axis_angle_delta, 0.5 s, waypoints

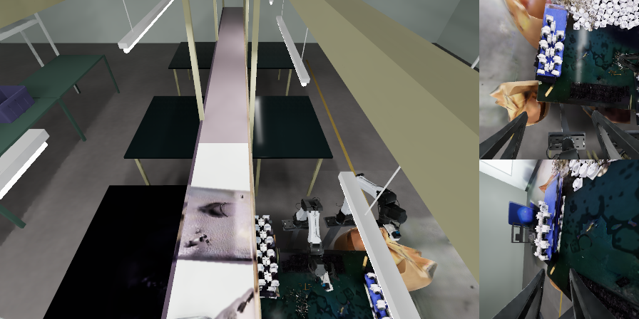R 425 -68 221, 46 70 -55, 2 -63 -78, 38. L 275 205 410, 48 -1 -88, -1 -100 1, 95. Camera 825 -648 1657, -70 5 -71, 8 100 0

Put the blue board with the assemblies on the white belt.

right position: 3.6 6.6 -4.2; rotation: 0.93 0.02 0.37 18.2; gripper: 3.2
